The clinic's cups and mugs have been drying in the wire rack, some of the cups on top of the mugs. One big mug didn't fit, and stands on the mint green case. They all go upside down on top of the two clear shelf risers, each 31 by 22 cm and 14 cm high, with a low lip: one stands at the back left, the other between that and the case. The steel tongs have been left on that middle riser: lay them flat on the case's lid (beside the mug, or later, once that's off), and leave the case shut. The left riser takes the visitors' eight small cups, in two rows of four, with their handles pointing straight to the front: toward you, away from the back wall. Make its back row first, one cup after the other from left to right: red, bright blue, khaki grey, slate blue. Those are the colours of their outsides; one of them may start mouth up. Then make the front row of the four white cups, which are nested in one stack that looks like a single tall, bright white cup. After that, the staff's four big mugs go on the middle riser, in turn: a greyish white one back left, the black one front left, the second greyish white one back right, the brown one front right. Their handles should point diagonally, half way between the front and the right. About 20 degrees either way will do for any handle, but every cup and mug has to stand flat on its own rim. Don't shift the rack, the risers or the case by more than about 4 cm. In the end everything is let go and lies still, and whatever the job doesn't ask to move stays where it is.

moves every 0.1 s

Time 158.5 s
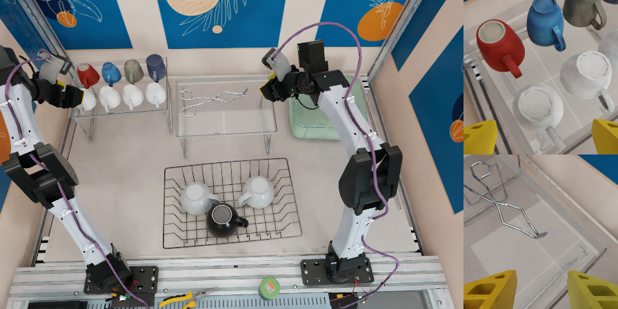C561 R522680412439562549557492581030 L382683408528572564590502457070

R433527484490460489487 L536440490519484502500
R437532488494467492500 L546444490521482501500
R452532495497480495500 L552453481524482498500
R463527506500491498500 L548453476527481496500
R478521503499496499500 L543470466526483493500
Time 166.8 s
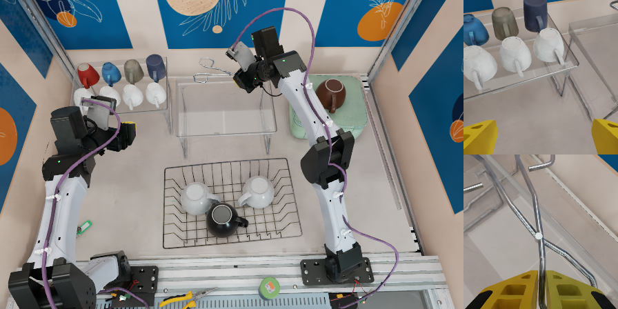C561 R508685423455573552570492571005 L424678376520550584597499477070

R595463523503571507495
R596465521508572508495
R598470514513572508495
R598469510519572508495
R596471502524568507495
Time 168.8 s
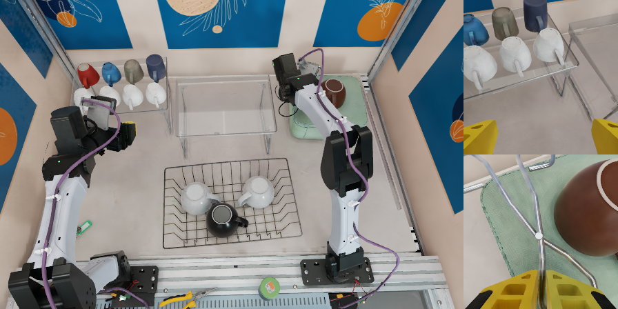C561 R560704423542571557586488450005 L424678376520550584597499477070

R503489501
R502493500
R501498500
R500502499
R499503499
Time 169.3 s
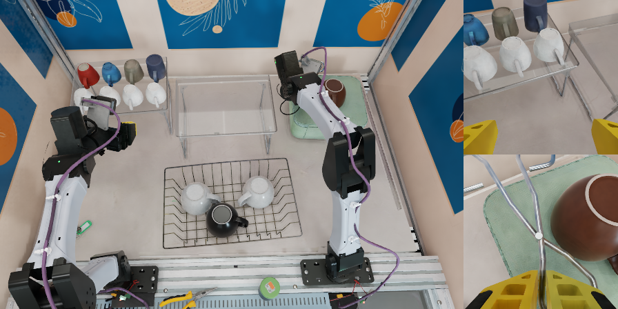C561 R561701423543569559586490449005 L424678376520550584597499477070

R499503499
R500503499
R499503499
R500503499
R500502500
R499502500
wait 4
R500510502
R501518505500500500495
R501531506500499500495
R500540508499498500495
R500540507
R498537507499498500495
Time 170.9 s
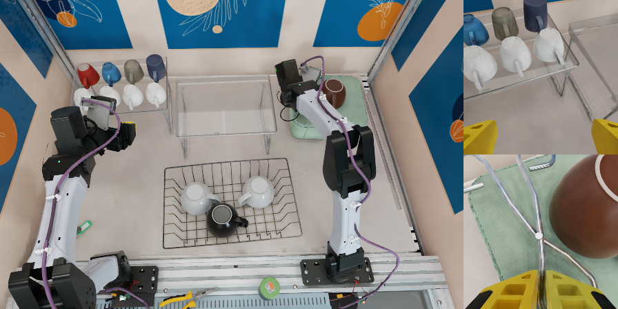C561 R563709422543569558585489449005 L424678376520550584597499477070

R497535506
R497533504497498500495
R497521503498499501495
R497509503500500501495
R497507503
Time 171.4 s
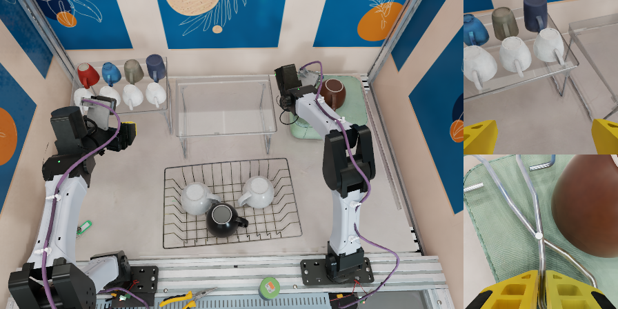C561 R563712422543569558586489449005 L424678376520550584597499477070

R497508503
R497508503
R497508503
R497508503
R497508503
R497508503
R498508502
R498508502
R498508501
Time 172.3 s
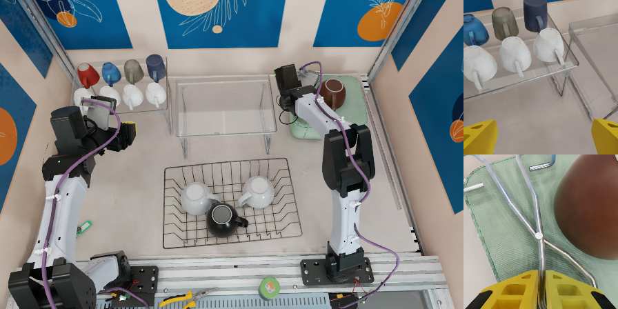C561 R563713423543569559586490449005 L424678376520550584597499477070

R498506500
R498503500
hold
hold
hold
R498502498499499501515
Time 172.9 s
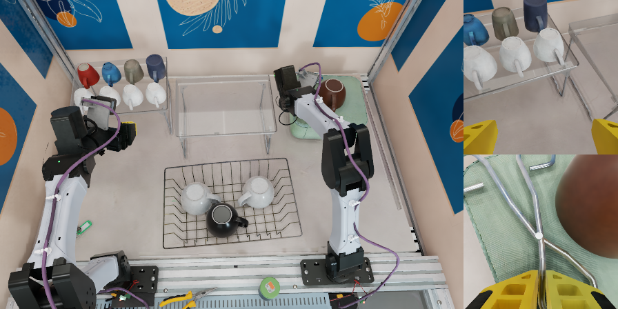C561 R562715423543569558585489449006 L424678376520550584597499477070

R497506497498499501515
R498505497498499500513
R499505495497499500500
R499487493
R499469491498499500500
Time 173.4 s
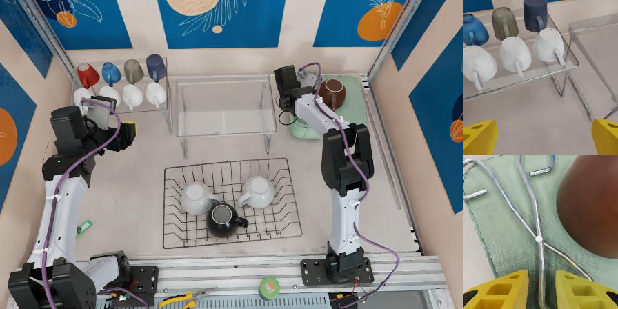C561 R562714423543569558585490449019 L424678376520550584597499477070

R496456486498500500500
R492444482
R486439473499501502500
R481436464499500504500
R468443455498501511500
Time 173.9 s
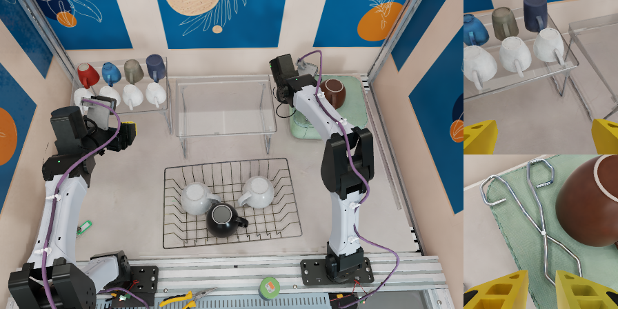C561 R557701419541571557586492449019 L424678376520550584597499477070

R457452449498501518500
R446467440495502523500
R440478433492504526500
R443494424487507525510
R447504418483509523510
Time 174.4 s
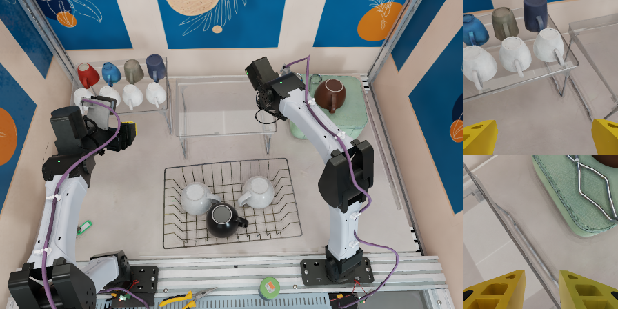C561 R533694400521582553584512447026 L424678376520550584597499477070

R455508414481511520512
R461511410479513518508
R468514408477515515512
R472514406477517513508
R480515404476519509512
